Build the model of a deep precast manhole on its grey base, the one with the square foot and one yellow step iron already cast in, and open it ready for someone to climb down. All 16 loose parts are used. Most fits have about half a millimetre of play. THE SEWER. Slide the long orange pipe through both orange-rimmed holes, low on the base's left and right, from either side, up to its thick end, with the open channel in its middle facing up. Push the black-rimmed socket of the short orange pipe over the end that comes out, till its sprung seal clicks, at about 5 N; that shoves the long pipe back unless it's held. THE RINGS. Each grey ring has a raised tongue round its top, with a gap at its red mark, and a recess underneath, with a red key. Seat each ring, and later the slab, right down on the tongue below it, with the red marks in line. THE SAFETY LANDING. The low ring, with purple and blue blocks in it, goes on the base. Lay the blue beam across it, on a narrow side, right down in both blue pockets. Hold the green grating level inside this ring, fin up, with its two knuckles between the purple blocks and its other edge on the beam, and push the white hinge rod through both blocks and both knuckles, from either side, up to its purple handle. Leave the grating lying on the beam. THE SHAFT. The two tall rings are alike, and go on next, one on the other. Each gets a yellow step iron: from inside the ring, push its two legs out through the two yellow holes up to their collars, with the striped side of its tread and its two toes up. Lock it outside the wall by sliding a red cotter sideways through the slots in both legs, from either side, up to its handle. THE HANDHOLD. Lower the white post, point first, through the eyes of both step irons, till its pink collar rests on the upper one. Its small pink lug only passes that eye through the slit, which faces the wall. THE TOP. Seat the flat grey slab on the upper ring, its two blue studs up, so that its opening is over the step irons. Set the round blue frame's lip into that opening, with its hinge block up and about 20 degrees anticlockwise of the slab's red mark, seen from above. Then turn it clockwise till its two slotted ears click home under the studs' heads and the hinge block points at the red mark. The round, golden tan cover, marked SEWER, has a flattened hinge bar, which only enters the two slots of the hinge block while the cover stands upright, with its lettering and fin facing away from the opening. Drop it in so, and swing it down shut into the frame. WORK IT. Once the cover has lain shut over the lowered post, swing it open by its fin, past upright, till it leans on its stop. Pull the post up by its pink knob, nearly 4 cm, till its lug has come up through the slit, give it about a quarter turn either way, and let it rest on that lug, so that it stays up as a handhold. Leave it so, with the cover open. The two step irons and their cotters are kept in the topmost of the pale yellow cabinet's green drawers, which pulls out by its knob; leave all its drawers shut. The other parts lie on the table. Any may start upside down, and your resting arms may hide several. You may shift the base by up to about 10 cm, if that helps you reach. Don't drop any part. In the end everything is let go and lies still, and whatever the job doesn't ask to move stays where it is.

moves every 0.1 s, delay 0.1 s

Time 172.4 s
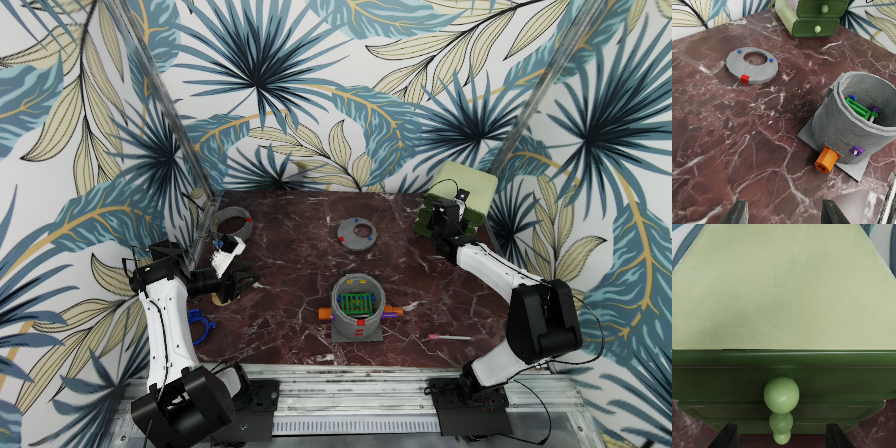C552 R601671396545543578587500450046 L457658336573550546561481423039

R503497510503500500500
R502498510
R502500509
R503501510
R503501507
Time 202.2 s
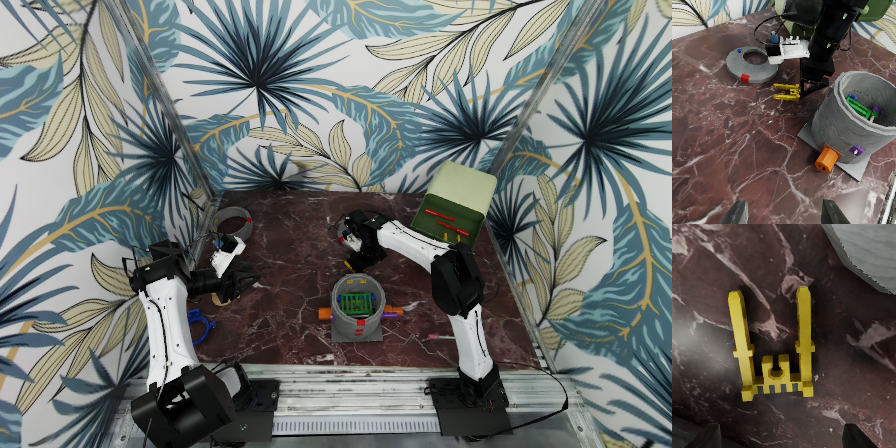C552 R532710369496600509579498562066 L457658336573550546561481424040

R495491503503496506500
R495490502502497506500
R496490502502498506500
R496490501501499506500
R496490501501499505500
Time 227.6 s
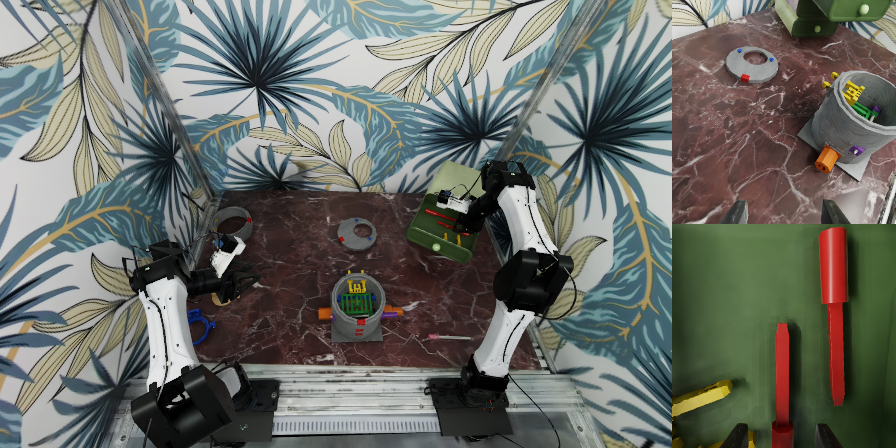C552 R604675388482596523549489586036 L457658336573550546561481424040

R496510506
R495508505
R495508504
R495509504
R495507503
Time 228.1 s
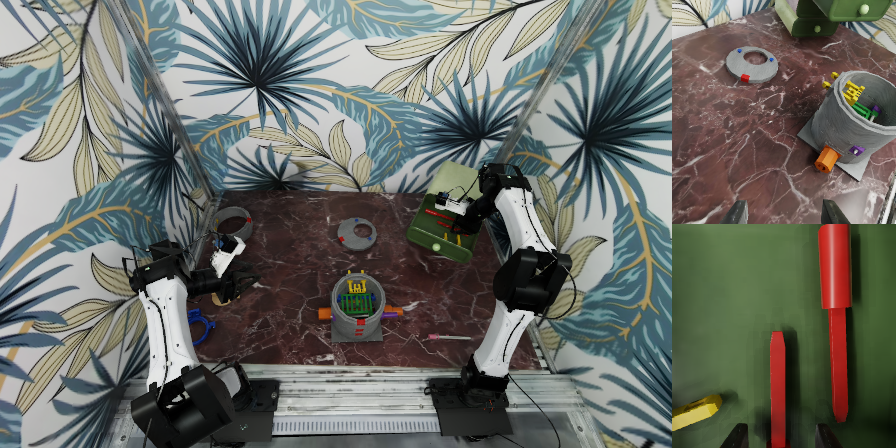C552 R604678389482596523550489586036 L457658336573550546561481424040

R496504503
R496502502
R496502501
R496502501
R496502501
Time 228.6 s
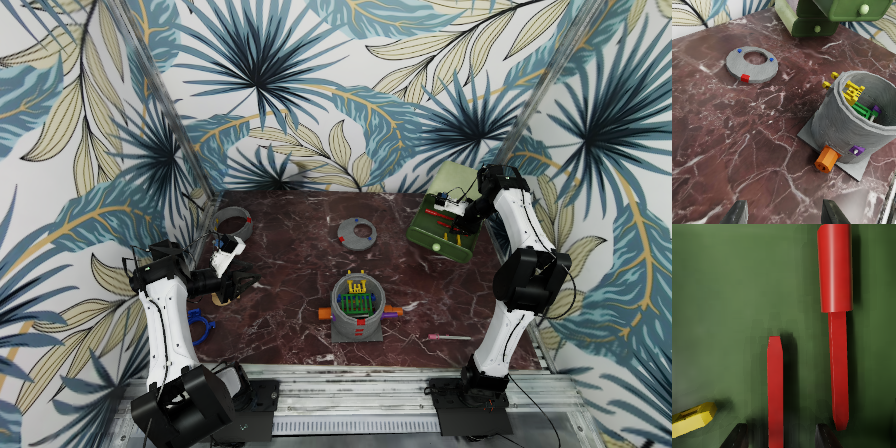C552 R604679390482595524550488586036 L457658336573550546561481424040

R497502500
R499502500
R501502500
R501501500
hold
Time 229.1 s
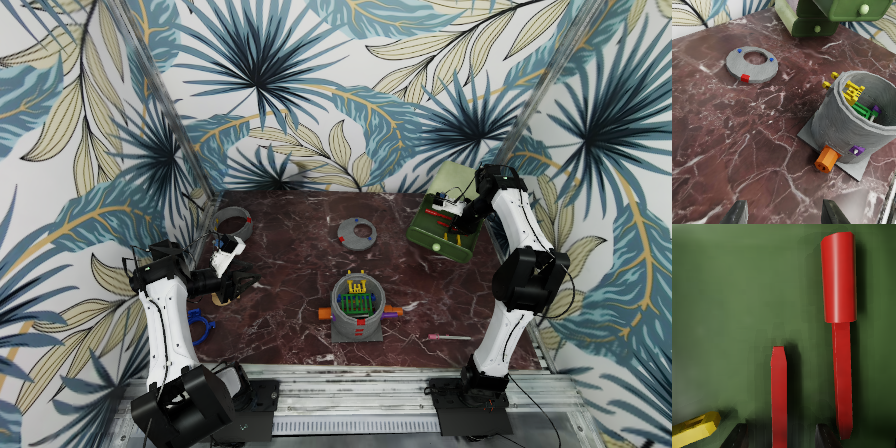C552 R603679390482596523550489586036 L457658336573550546561481424040

hold
hold
hold
R500500500500500500464
R500500500500500500464
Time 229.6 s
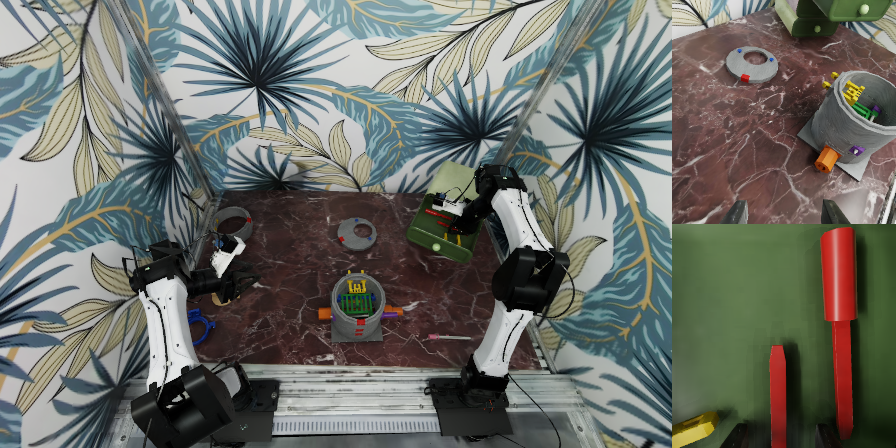C552 R603679390482596523550488586025 L457658336573550546561481424040

R500500500500500500485
R500500500500500500494
R500500500500500500494
R500500500500500500494
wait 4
R501492499 L500506505498499501508
R502485498 L500512510496498502508
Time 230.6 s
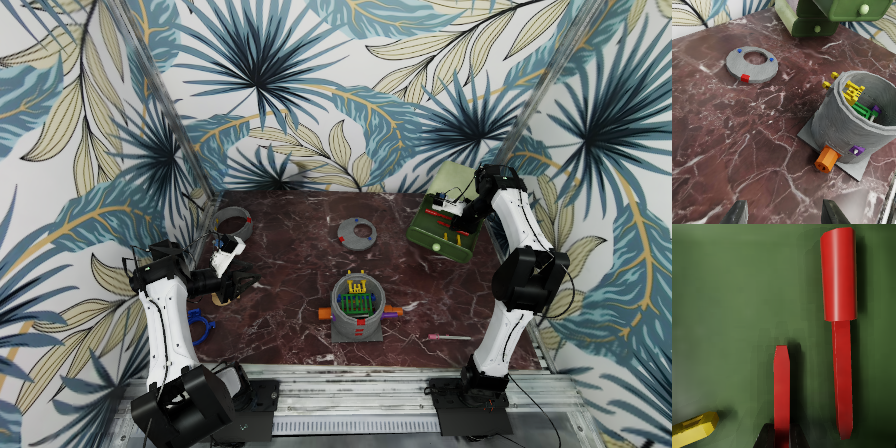C552 R603679390482596523550488586007 L457658336573550546562480424042

R499472499501502502494 L502524522491494503500
R496461499502503504494 L503536532487491504500
R477458502503508512494 L504540542486486504500
R459461505503513519494 L502538550488481504500
R437467508500516529494 L506531556492477502500
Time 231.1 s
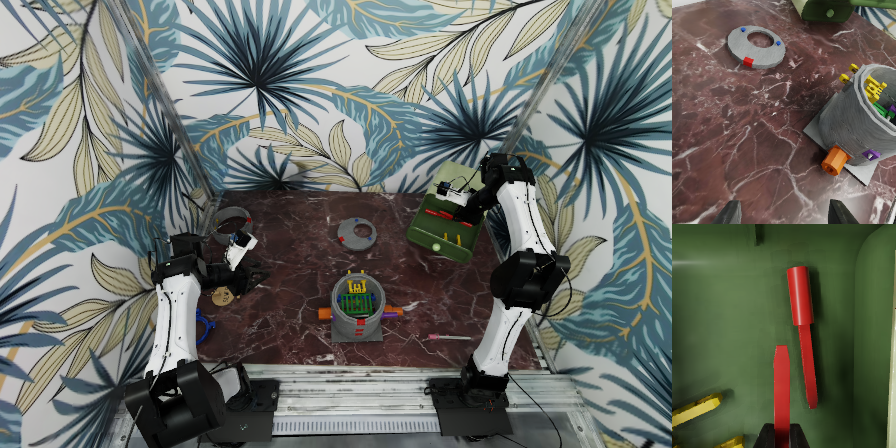C552 R601668392480594528555486583007 L460668344570557543565473429047

R424469512499518535494 L510525560495473499500
R415465512497520541494 L516517561497470494500
R411462511494520545494 L520509562500468490500
R411460509490518546494 L526497559503467483500
R412460506487515546494 L530488556505466478500
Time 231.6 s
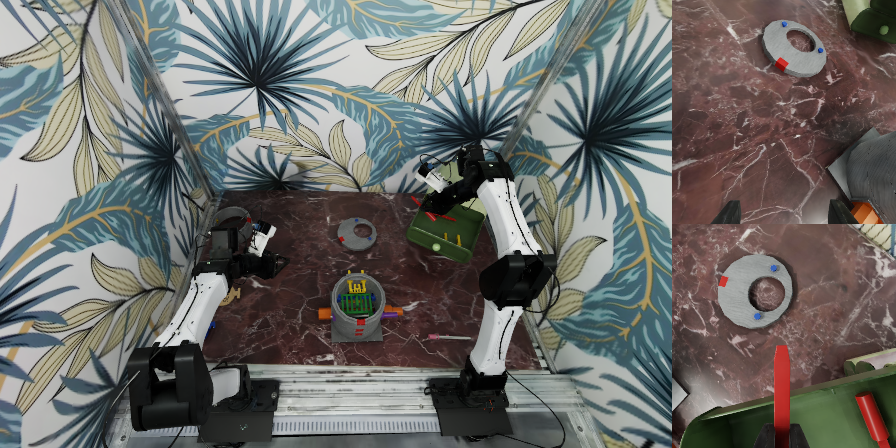C552 R571660395451581531570516569007 L470679360561560552579462451047

R411463502482511546494 L533478548507468472500
R408470500477508547494 L534471543508470467500
R410474495473503544494 L537462533508472460500
R414478491470499542494 L539455525507474454500
R423479485469494537494 L540448513506478448500
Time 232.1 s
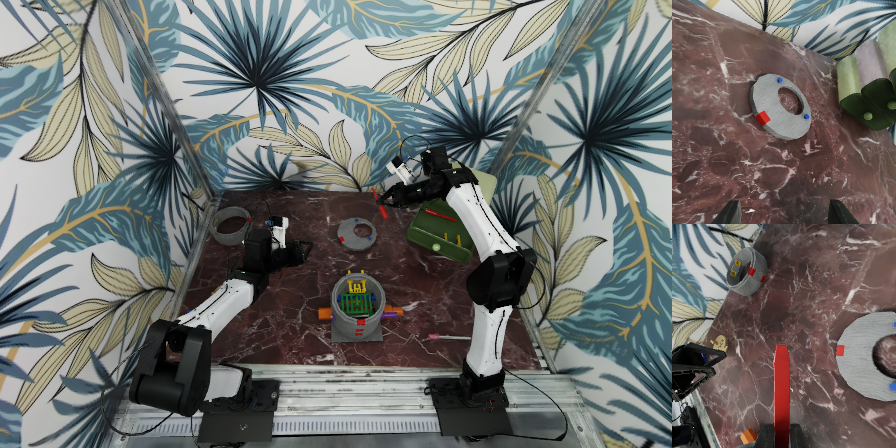C552 R536653393419555519557567548007 L487678371559541569573436475047

R430481479468491534494 L537442504505480443500
R448481480475490526494 L531439495503485440500
R463481482481491520494 L526438489502489438500
R480479491491494514494 L517441491502492444500
R491482496496496510494 L512446493501494450500
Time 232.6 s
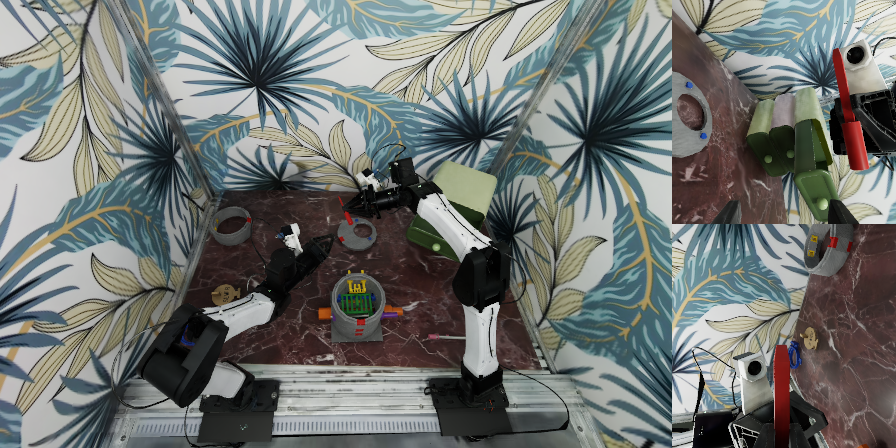C552 R513653385405531497530593520007 L506666367563506578526404486047

R497485499500497507494 L506455499502495462500
R499488499502498505494 L504465502502496472500
R499490499503498504494 L500474504503496482500
R500491499503498503494 L499477504504497488500
R500490499504498503494 L498478503505497491500
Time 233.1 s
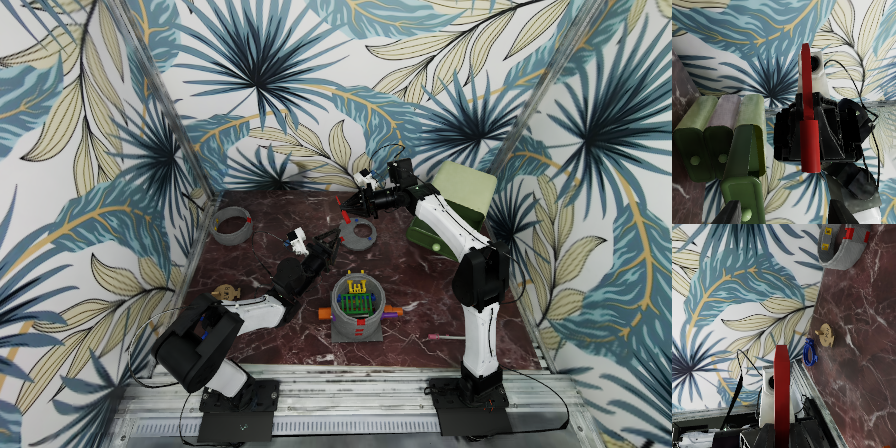C552 R511651385404526494525596515007 L510658366560488579493401490047

R500491500504498503494 L498480503505497493500
R500492500504499502494 L498483502504497494500
R500493501503499502494 L498484502504497495500
R501495501 L499487502504498496500
R501496501 L499491501503499497500
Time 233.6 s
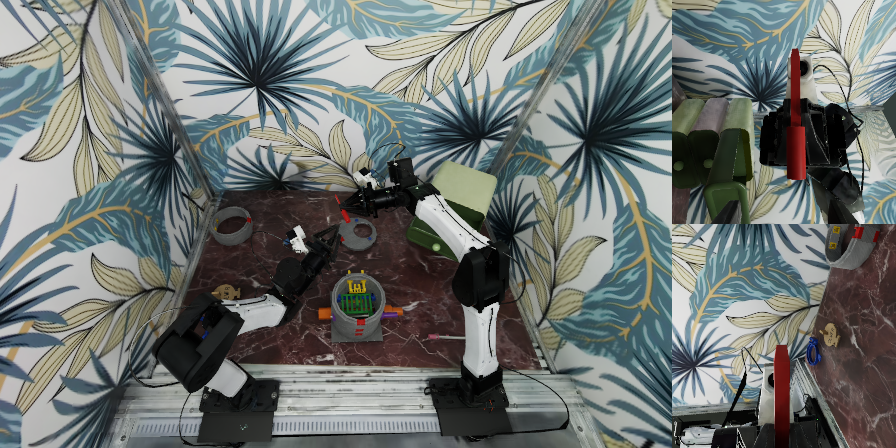C552 R511650385403524493523596517007 L510654367557483580488402487047

R501497501 L500496500
R501497501
R501497501
R501497501
R501498501 L500502500
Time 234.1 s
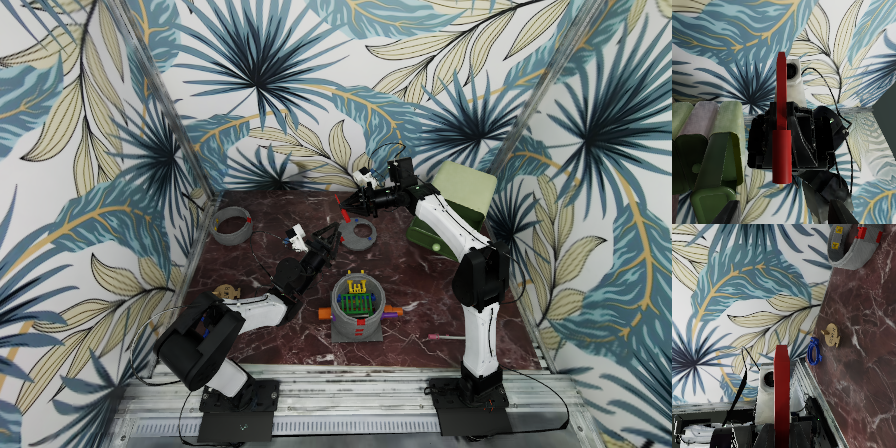C552 R511649385403523493522596518007 L510652367556479580486402485047

L500502500
L500502500
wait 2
L500502501
L499502501
L500502501
hold
L502499507
L504497513500499501500
L505496512
L506497512
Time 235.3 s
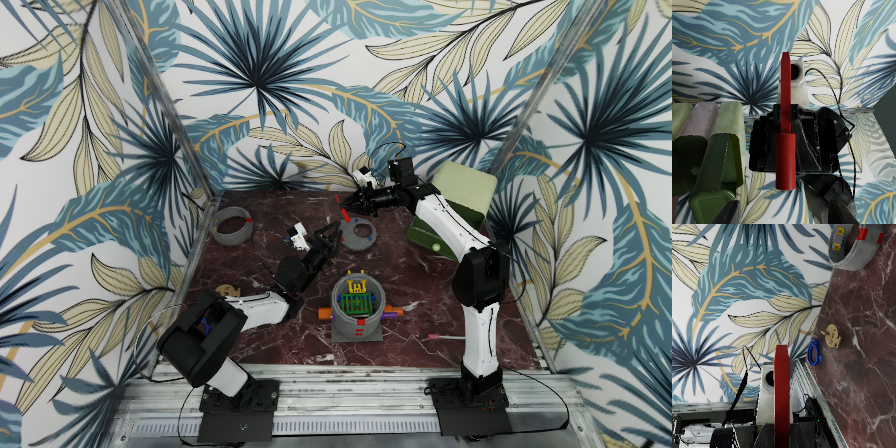C552 R511649385403523493522596519007 L511652369556479580486402485047

L505499510
L505499511
L505499510
L505499510
L504500508
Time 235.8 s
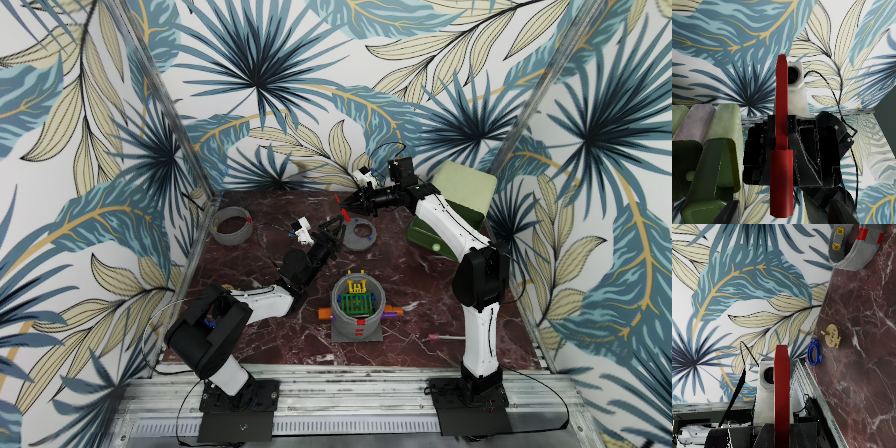C552 R511649385403523493522596519007 L513651373556479580486402484047

L503500508
L503500508
L502500506
L501501504
L500502502
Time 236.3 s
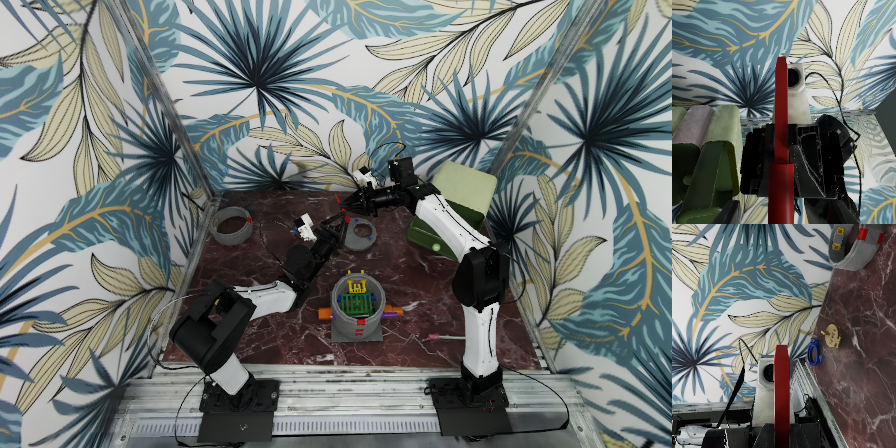C552 R511649385403523493522596519007 L515650375556479580486402485047

L500502502
L500501502
L500501502
L500501502
hold
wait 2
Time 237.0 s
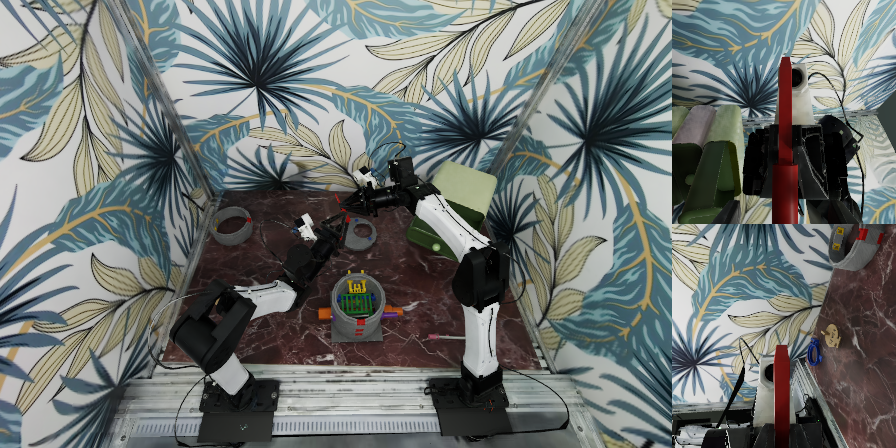C552 R511649385403523493522596519007 L515651375556480580486402485047

hold
hold
hold
L499500500500499500460
L499499500500499500460
L499499500500500500473
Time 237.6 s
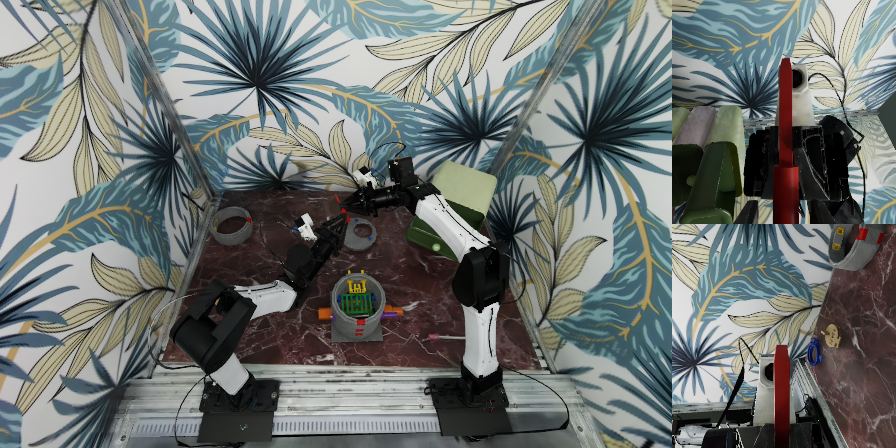C552 R511649385403523493522596519007 L515651375556480580487402485020

L500500500500500500487
L500500500500500500488
L499500500500500500488
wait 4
R500500500500500500530
R500500500500500500530
R500500500500500500521
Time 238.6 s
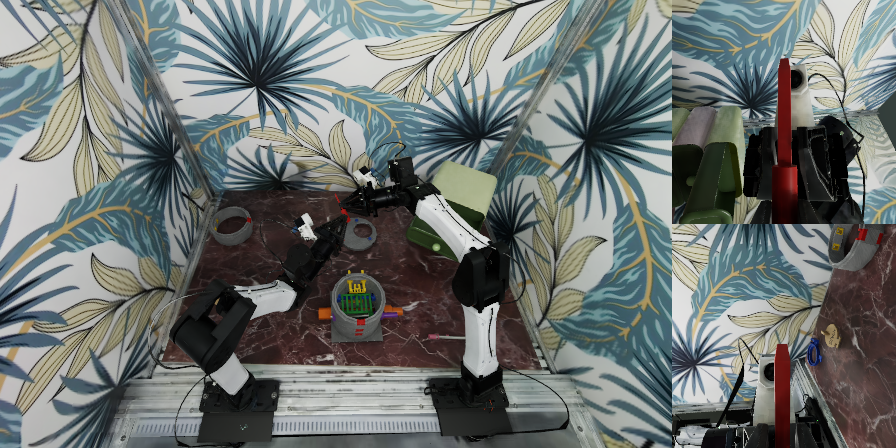C552 R511649385403523493522596519024 L515651376556480581487402485013

hold
L502499499
L501499499
L501499499
L501499499
L501499499
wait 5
R504499500
R507498500 L501499499
R513497500
R518494500
R522491500503499500500
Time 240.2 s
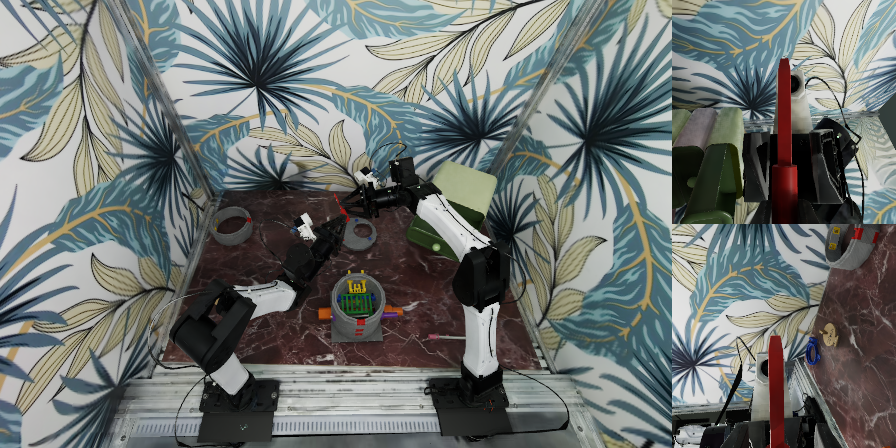C552 R513650385403524493523596518035 L515651376556480581487402485013

R523489497504498500500
R519491493510496498500 L498500504502500506490
R514496490514495497500 L497502508503500513490
R510500486523492493500 L492503514505501526490
R508504484531490490500 L486504520507502537490
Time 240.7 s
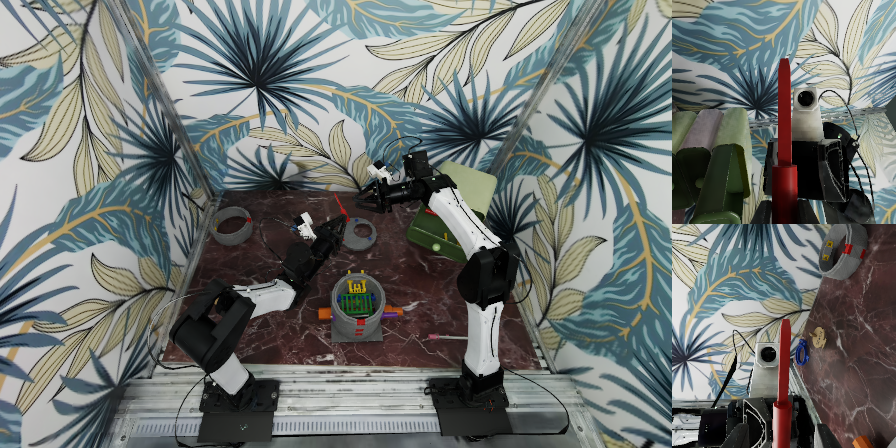C552 R521647386404527496525593528035 L514652377557484580494401484013

R507504481538487486500 L478503518509506545490
R507507479541485484500 L475504512509511551490
R507512476541481483500 L472508500508516552490
R508514475541479482500 L470512491507520551490
R510522475541475482500 L468512477506524547490
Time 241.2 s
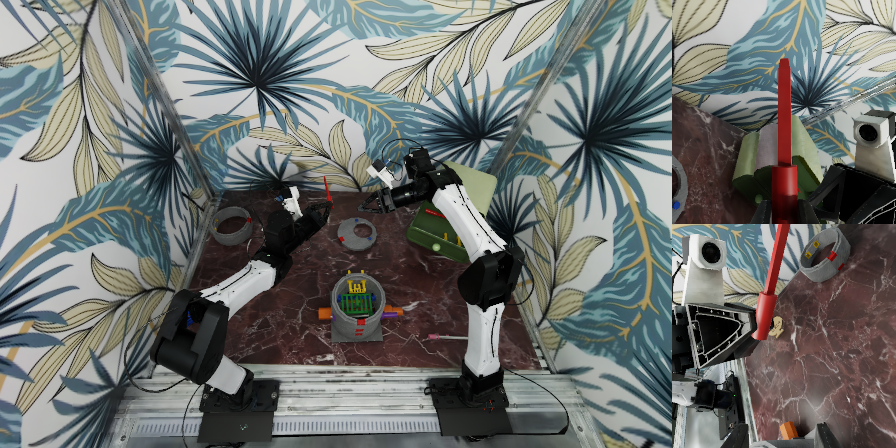C552 R525649381410544498530566569035 L502649386563506577543415471013

R512529476540472481500 L467510467505527543490
R513536475537469481500 L471509458506529538490
R514541475534468481500 L476509453507530534490
R514542474531467482500 L488525454507531533490
R515538474529466483500 L496539458506531533490
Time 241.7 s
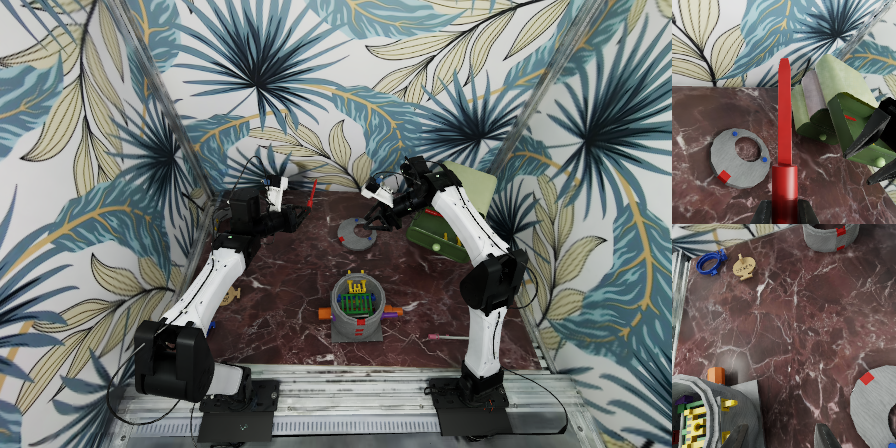C552 R529658375423563496511519597035 L487648378572533561568448448013

R512527478523471487500 L502554462506532534490
R510520481516477490500 L503561467507532535490
R507513485509484493500 L503566467507535535490
R504510486504490495500 L502566466507537535490
R502507487500494497500 L501560462507540533490
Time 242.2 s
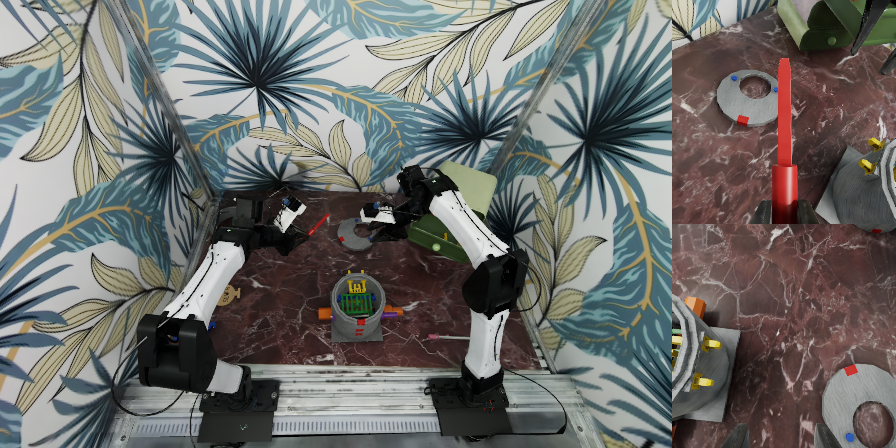C552 R533666371433574495483492598035 L487666367571559538557482420013

R500506487498496498500 L499554460507542530490
R499504488497497498500 L500547461505540525490
R499504488496498498500 L502541463503537521490
R499503489496499498500 L504531472501527515490
R500503492497500499500 L506522479499519510490
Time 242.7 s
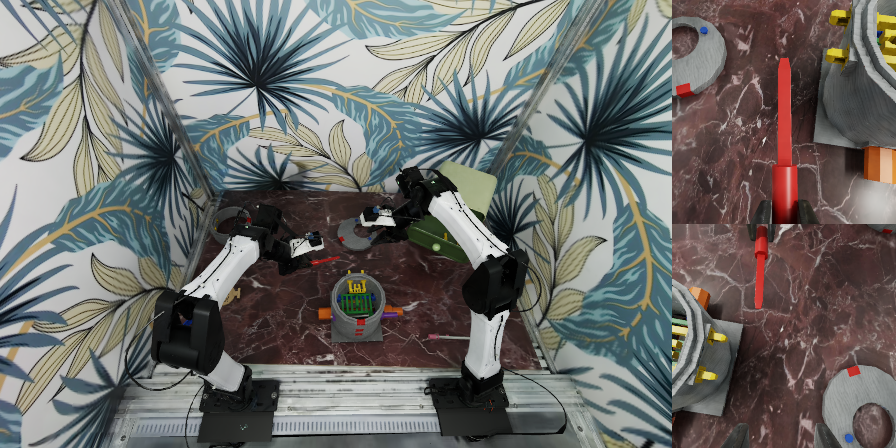C552 R533667370435575493479491597035 L489683356561578513517503401013

R501501496 L504513486498510506490
L503509489497506503490
L500507491496503502490
L500506492495501502490
L500506492495501502490
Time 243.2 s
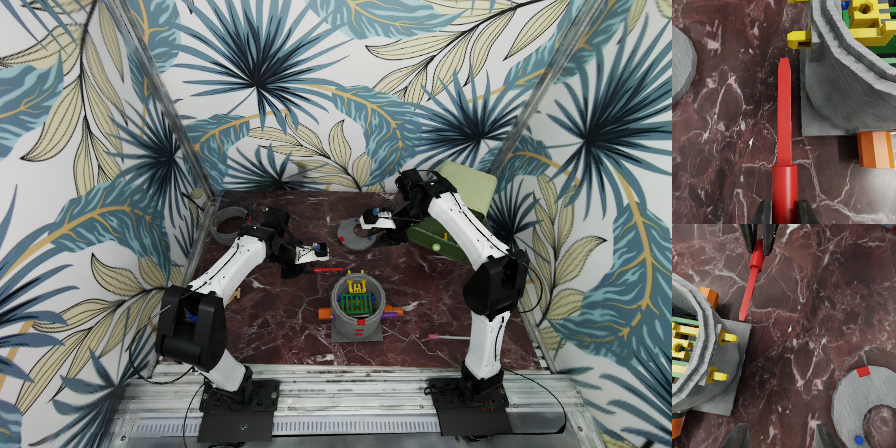C552 R533668368435576491479493597035 L491686353558581508504507400013

L500506492495501502490
L500506492494500501490
L500505493495500501490
L500503495496500501490
L500501497
